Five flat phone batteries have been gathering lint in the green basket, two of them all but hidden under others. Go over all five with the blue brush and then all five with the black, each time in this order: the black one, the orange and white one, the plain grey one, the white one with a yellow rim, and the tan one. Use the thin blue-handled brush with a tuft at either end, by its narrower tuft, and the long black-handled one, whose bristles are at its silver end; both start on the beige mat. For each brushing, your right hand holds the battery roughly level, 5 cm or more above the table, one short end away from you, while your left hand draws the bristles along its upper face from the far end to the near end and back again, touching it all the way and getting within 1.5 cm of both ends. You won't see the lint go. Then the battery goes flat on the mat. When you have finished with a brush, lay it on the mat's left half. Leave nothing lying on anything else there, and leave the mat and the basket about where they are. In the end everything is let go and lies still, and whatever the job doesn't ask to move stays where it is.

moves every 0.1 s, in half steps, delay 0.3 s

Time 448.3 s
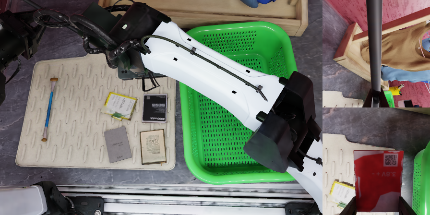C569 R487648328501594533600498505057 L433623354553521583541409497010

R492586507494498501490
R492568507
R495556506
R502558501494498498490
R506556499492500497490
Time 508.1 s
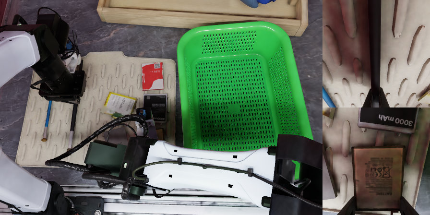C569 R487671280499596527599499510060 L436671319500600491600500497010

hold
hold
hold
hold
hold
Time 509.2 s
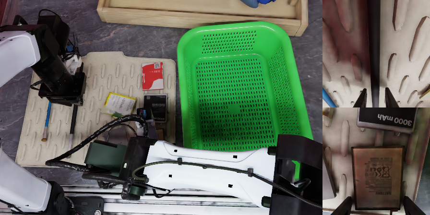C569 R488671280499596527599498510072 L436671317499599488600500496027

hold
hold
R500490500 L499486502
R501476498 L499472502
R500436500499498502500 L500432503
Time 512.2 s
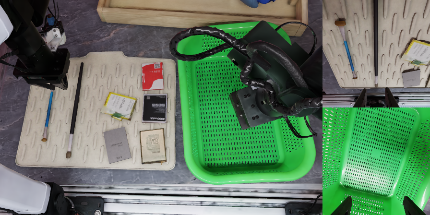C569 R542635299494597524595498531072 L436645318499599488600500496027

hold
hold
hold
hold
hold
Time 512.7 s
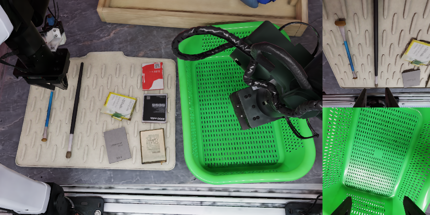C569 R541635299492597524595500532072 L436645318499599488600500496027

hold
hold
hold
hold
hold
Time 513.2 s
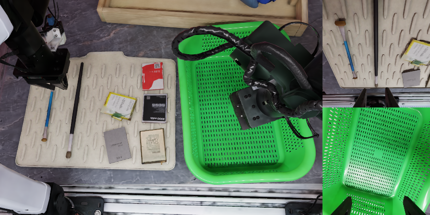C569 R541635299492597525595500532072 L436645318499599488600500496027

hold
hold
hold
hold
hold
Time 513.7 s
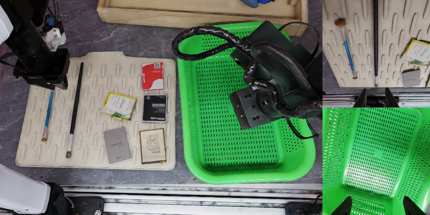C569 R541635299492597525595500532072 L436645318499599488600500496027

done
